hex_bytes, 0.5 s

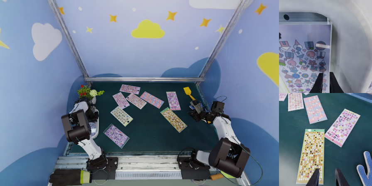R 385 743 429, -44 66 61, 81 1 58, 28. L -352 860 409, 5 100 0, 98 -5 19, 13. Camera 893, 1 77 64, 100 -1 0

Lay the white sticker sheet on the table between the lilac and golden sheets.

800800800800800800B3D800800800800800800FB7
